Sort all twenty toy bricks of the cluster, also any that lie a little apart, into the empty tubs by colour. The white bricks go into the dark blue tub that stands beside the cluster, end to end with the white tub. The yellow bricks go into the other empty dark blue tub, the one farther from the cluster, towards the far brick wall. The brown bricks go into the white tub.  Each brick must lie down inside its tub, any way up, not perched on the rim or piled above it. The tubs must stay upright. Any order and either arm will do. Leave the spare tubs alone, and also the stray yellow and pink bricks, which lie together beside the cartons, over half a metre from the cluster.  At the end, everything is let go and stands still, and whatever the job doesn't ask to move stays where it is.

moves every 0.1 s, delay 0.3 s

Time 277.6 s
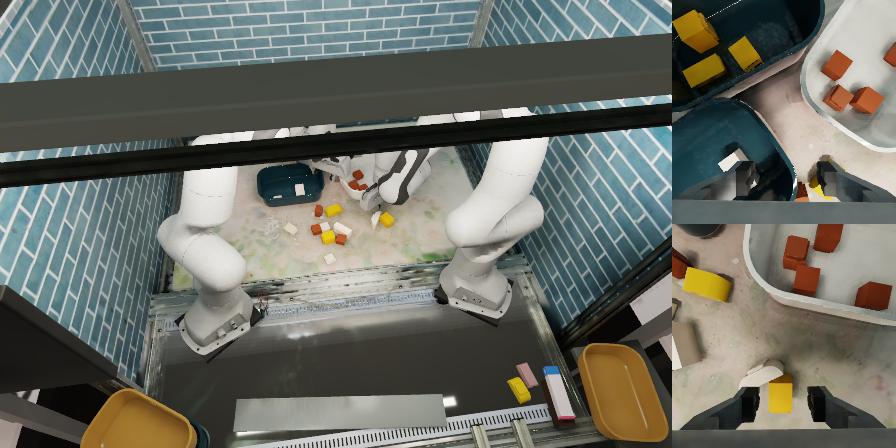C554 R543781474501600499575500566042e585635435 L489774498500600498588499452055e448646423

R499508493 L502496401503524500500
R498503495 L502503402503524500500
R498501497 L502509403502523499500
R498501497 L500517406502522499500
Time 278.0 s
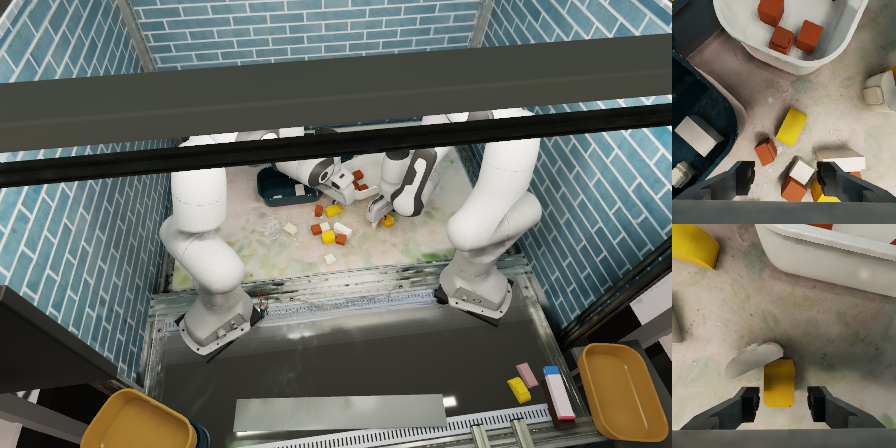C554 R546787470501600498575500566042e583637439 L493775472499600498576500435055e446639413

R498501497 L499523409502522499500
R498501496 L495525427503518499500
R499502496 L492527444502513499500
R501501496 L490522465502507500500
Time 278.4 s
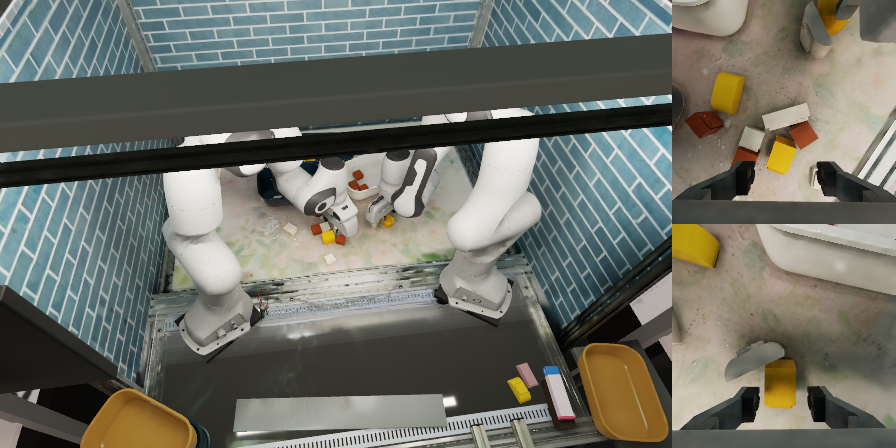C554 R546787470500600500575500566042e583637439 L497780446499600498560499420055e447637406

R502501497 L490518479501504500500
R502500499 L491511487
L492506491
L493502492
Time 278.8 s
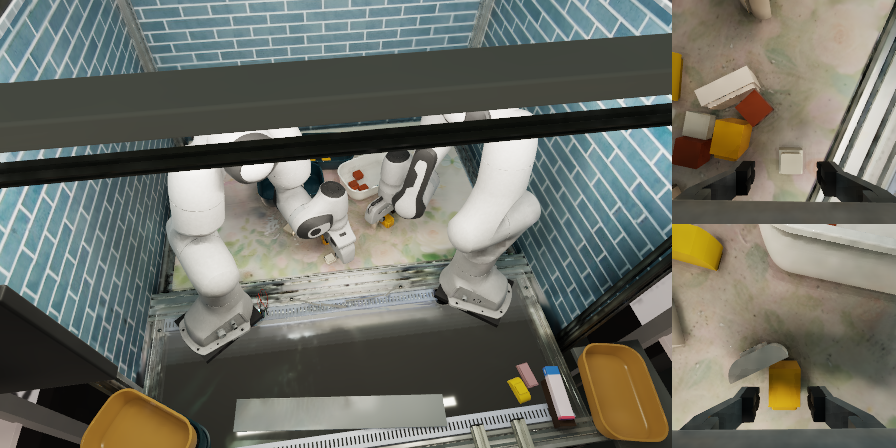C554 R545787469499600500576501565042e582637439 L497786433499600499551500414055e450638405

L494501492
L494501492
L494501492
L494501492
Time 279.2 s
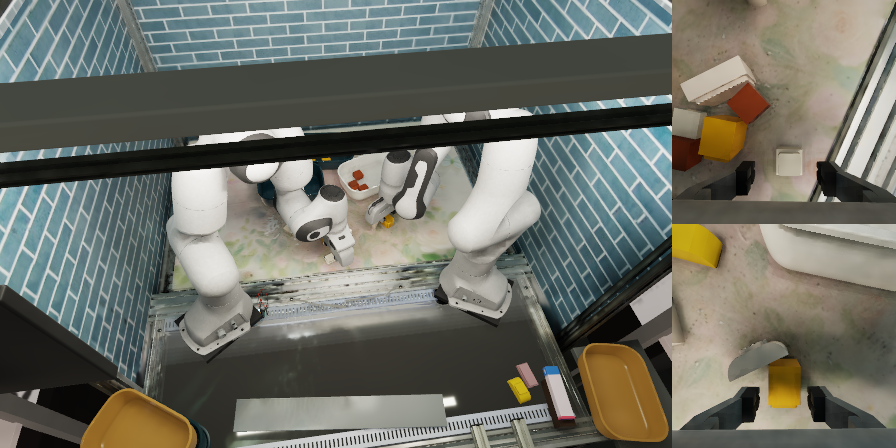C554 R546787469499600500576501565042e582637439 L497787433499600499551500414055e452639406

L494500493
L496500495
L499499498
L500498500
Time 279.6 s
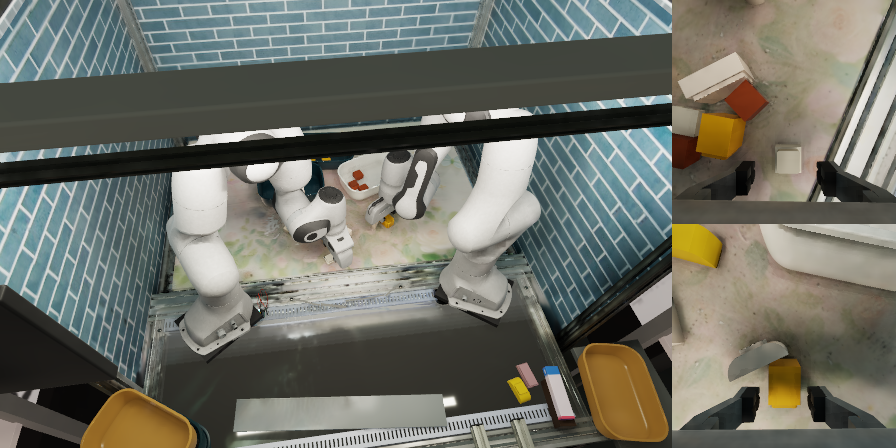C554 R546787469499600500576501565042e582637439 L495788432499600500550500413055e452639406

L501497501
L501497501
L501497501
L501497501
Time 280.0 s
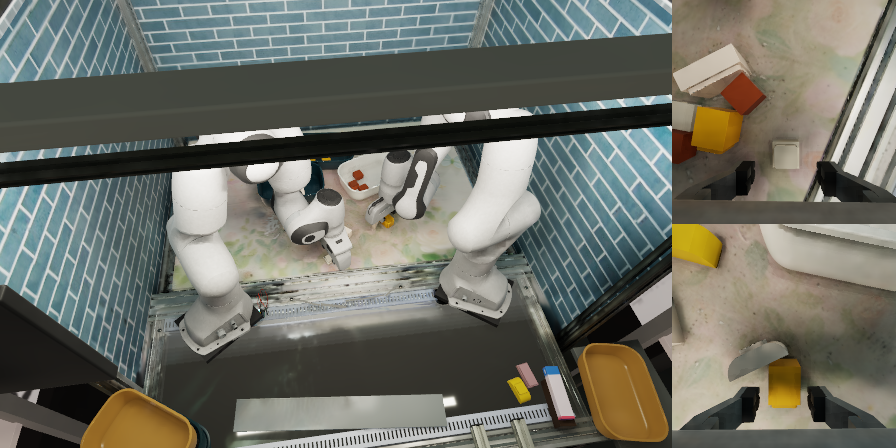C554 R546787469499600500576501565042e582637439 L495788431500600500550500413055e452639405

L501498501
L501498501
hold
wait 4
R499504501500500500509 L500506501
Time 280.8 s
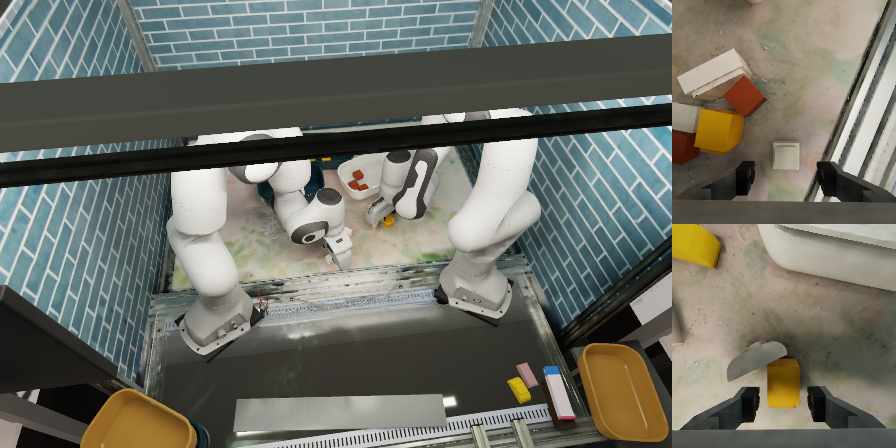C554 R546787469499600500576501565042e582637439 L495787431500600501550500413055e452639405

R498508502500500500509 L501511502500499501500
R498513502500500500505 L501517502
R498518501 L501523501
R497521499 L502527500
R497523497 L503529500
R496521498 L504526501
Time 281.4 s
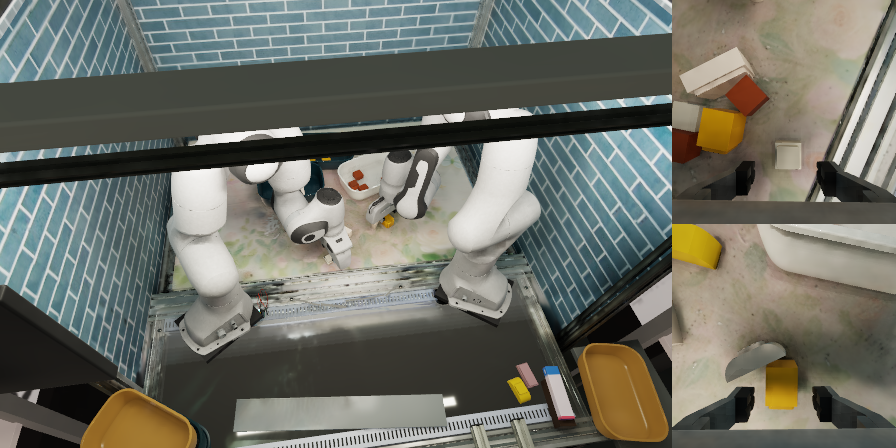C554 R546788470498600501575501566051e581638440 L494788432499600501551501414055e453639406

R497518499 L505523502
R497514500 L505518503
R497511500 L505514503
R497509500 L505511503
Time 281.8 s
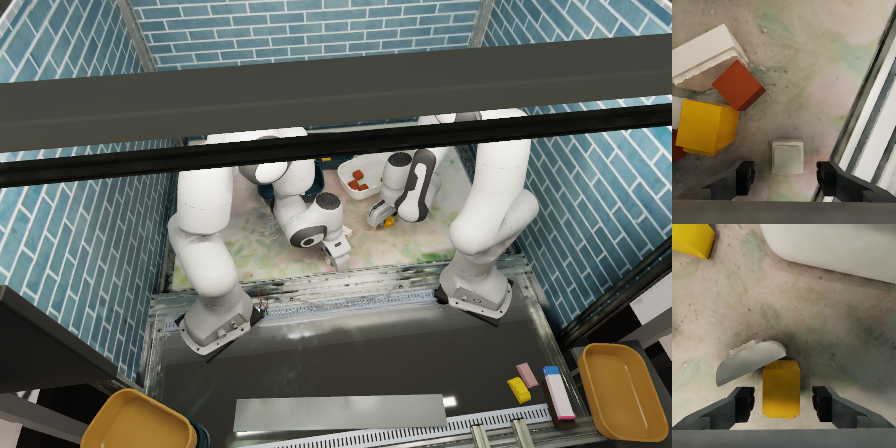C554 R546791469498600500575501566051e578640443 L494793431499600500551501414055e456642407

R497508500 L506510503
R497508500 L506510502
R497508500 L506510502
R497508500500501499495 L505510502500500499495
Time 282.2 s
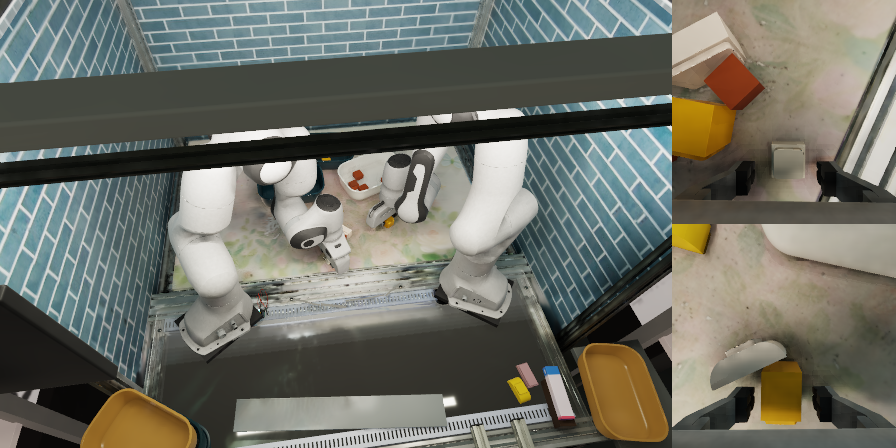C554 R546792469498600500575501566051e577641444 L493794431499600500551501414055e458643408

R498506500500501499495 L503508501500500499495
R499504500500500499491 L501506501500500500491
R500501500500500500493 L500502501500500500491
R500499501500500500495 L500499501500500500495
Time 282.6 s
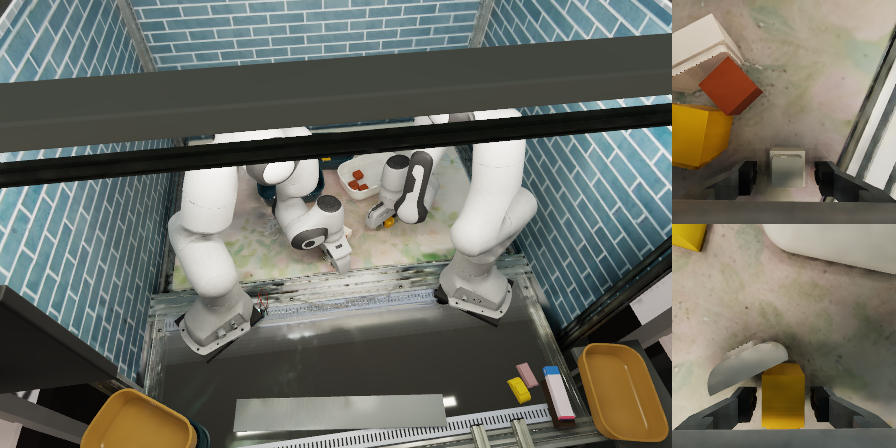C554 R546794469499600500576501565043e575642444 L495796431500600501551501414046e459644409

R501498500 L500497501500500500491
R501498500 L499497501500500500491
R501498500 L499498500500500500491
R501498500 L499498500500500500491
